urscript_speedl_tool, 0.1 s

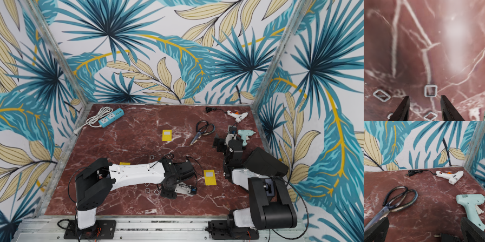R 245 749 512, 8 28 96, 100 2 -8, 92. L -29 848 265, 4 100 2, -19 2 -98, 39. Camera 882, 2 77 63, 100 -2 0

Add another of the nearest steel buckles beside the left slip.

speedl(in_tool([0.000, 0.000, 0.000, 0.00, 0.00, 0.00]), a=5) # right
rq_move(0) # right
speedl(in_tool([0.004, 0.002, 0.004, 0.00, 0.00, 0.00]), a=5) # left
rq_move(146) # left
